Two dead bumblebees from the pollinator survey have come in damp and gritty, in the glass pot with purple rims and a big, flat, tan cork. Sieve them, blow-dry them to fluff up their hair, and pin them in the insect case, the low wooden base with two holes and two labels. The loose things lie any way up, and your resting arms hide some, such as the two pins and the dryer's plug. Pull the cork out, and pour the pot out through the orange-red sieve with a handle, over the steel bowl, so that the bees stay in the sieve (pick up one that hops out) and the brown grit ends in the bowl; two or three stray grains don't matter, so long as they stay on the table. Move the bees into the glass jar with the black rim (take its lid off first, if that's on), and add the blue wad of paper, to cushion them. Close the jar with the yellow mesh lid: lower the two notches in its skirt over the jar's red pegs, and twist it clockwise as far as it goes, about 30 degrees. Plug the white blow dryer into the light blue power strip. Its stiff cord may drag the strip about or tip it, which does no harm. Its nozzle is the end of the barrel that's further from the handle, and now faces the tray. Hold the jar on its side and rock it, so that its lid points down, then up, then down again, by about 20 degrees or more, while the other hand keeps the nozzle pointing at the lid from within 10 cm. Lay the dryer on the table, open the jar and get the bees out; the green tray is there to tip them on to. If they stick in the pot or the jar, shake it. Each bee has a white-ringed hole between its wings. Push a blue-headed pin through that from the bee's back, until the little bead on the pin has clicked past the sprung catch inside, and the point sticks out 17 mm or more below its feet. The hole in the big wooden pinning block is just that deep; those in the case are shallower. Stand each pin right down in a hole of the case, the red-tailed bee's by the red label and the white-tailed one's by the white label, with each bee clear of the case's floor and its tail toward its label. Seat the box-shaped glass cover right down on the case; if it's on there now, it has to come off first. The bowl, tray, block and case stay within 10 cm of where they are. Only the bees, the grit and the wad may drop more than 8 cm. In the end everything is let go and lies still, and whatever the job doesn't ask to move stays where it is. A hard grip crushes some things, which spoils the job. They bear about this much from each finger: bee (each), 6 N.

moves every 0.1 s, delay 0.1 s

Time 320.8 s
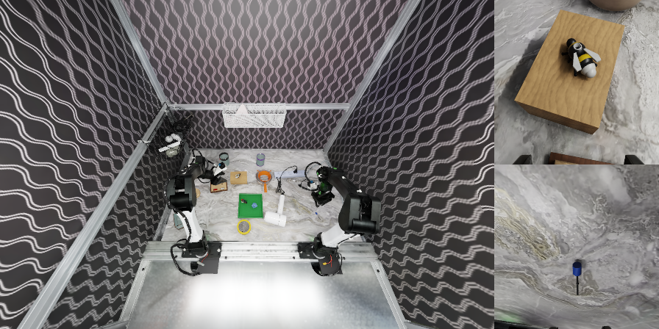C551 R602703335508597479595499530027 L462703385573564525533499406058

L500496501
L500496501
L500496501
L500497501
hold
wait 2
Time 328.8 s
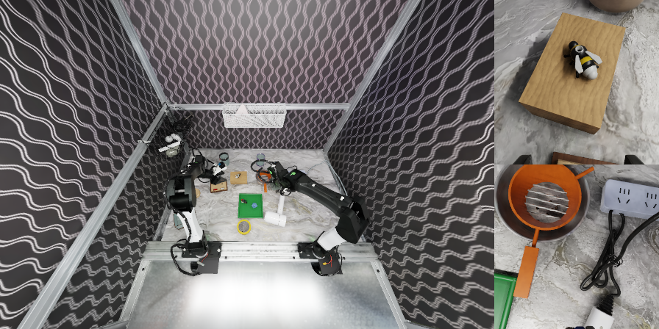C551 R541684364499585552598491517008 L462701386572564525533500406058

R466474521513504505493
R467473521514504506493
R466472522514505506493
R457470526516504506493
R465473521514504506493
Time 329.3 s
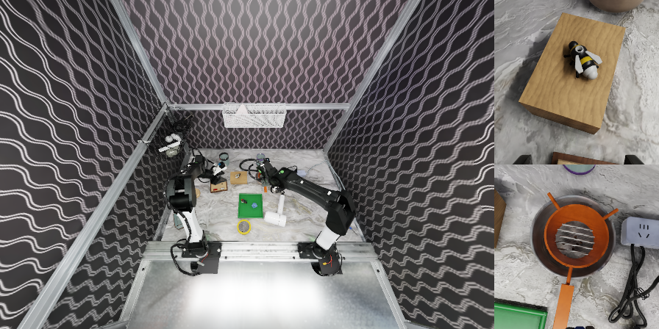C551 R528682371499580561598490515008 L462701386572564525533500406058

R466474520514504506493
R465472521515505506493
R456469526517505507493
R464472520515504506493
R465474519515504506493
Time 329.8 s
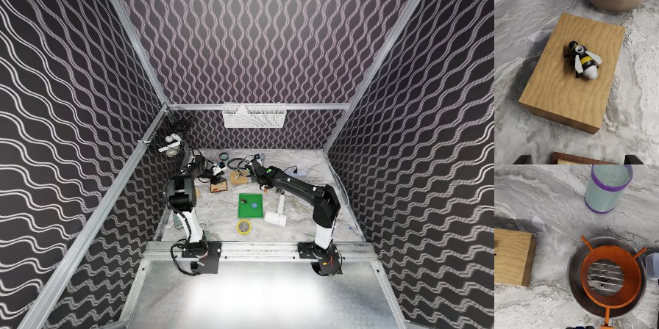C551 R513679379498571571599491512008 L462701386572564525533500406058

R465473521517505506493
R457470525519505507493
R463473519516504507493
R463475518518504507493
R462475519521505508493
